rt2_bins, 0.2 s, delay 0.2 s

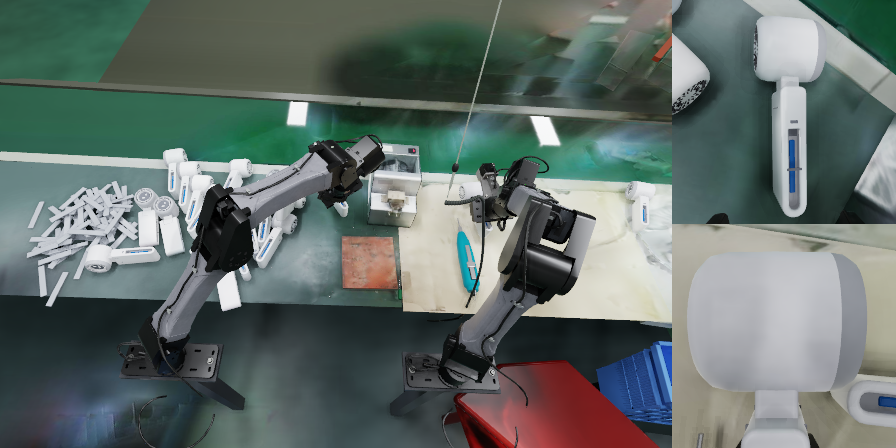R 414 -428 50, 51 5 -86, 13 -99 2, 22. L 411 -35 120, 52 9 -85, 51 -83 22, 54. Camera -173 -40 851, 55 0 -84, 4 -100 2

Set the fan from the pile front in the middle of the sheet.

0 128 128 128 129 128 128 255 128 128 128 128 128 128 107
